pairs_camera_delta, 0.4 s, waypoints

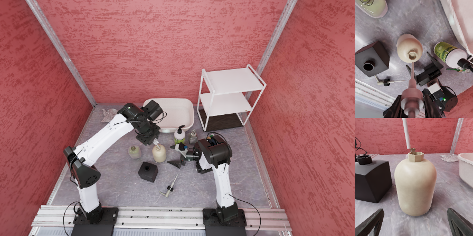R -39 215 920, -99 -3 16, 13 -78 62, 90. L -116 110 768, 17 52 84, 61 -73 32, 30. Camera 898, 0 -64 -77

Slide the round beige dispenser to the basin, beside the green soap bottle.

R: position x=+0 y=-1 z=+4 rotation rx=-0.7 ry=+0.1 rz=+0.3 grip=+1 | L: position x=-7 y=-10 z=-4 rotation rx=+2.4 ry=-0.6 rz=-0.8 grip=-11
